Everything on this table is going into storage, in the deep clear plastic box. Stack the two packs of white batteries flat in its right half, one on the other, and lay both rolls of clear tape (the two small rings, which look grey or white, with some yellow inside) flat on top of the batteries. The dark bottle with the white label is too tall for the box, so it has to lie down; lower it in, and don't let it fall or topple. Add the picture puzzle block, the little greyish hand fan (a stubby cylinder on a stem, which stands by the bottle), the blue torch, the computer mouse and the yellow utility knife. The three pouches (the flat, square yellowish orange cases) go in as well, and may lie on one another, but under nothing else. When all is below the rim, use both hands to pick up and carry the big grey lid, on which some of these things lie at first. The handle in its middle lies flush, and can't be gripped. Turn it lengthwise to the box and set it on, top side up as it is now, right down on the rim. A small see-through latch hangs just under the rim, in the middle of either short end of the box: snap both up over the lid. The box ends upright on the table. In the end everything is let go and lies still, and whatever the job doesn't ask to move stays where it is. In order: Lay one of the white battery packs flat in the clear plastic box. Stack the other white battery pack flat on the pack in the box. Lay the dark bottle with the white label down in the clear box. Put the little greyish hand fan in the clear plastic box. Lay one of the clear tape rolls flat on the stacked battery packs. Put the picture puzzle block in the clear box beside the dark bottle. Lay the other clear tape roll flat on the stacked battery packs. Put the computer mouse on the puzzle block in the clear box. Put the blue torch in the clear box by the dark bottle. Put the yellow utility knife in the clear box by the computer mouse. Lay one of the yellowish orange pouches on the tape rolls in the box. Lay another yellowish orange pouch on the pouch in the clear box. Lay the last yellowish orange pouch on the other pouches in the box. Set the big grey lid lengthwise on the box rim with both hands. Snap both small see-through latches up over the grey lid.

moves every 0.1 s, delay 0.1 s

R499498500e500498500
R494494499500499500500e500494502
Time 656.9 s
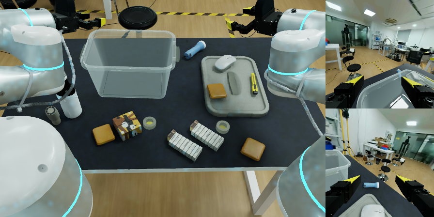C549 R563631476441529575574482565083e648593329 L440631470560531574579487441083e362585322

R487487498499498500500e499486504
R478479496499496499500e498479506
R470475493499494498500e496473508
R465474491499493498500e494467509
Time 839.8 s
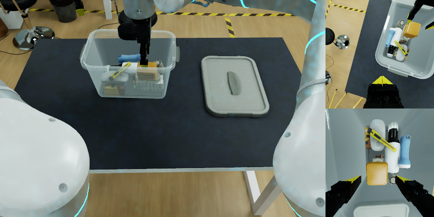C549 R483663447501600500502500600081e584558381 L423632473500600500526500404000e386562355

R550445518502493503500e545482478
R533463515502499503500e530488484
R511488504
R499501496
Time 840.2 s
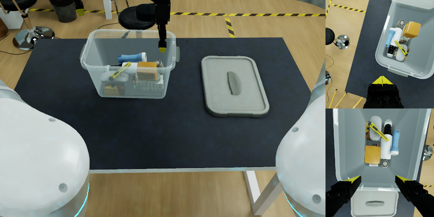C549 R497648452499600502496498600081e595554376 L423632473500600500526500404000e386562355

R498501497
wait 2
R500501500e500500500
R503500502500498500500e502500499
R508498505501496500500e506500498
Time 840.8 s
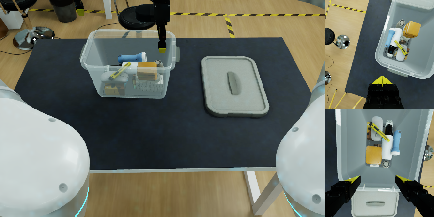C549 R497648451499600502495498600081e595554376 L423632473500600500526500404000e386562355

R514497508501495501500e510500496
R520495511501493501500e514500493
R525495513501492501500e516501492
R528495515502491502500e519501491
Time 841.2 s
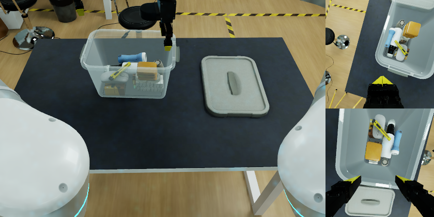C549 R501647454498600503484497599081e598554374 L423632473500600500526500404000e386562355

R534495517502491502500e522502489
R538496516502490502500e523503488
R540497517502488502500e524504487
R544499516502488502500e526505485
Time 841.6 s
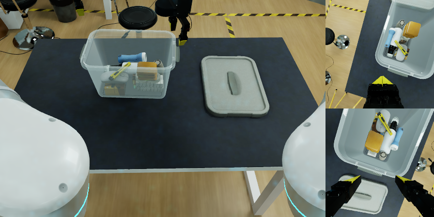C549 R513645459494600504466494594081e606556370 L423632473500600500526500404000e386562355

R547500515502488502500e527507484
R550502514502486502500e528508482
R552505513503486502500e529510481
R553508510503486502500e529511480
